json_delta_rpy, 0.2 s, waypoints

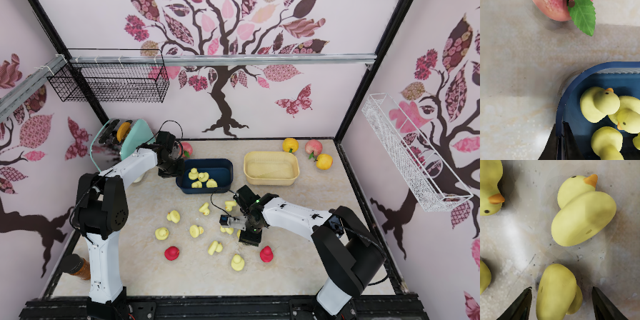R 237 -83 23, 4 20 -98, 98 -19 0, 63. L 501 205 51, 34 -10 -93, 2 -99 12, 6. Camera -64 -53 796, 65 -1 -76, -2 -100 0

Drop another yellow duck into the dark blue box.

{"right": {"position": {"x": 0.2, "y": 2.2, "z": -2.7}, "rotation": {"roll": -0.3, "pitch": 0.1, "yaw": -0.2}, "grip": 0.68}, "left": {"position": {"x": 0.1, "y": 0.6, "z": -0.7}, "rotation": {"roll": 0.3, "pitch": -0.7, "yaw": 0.3}, "grip": 0.00}}
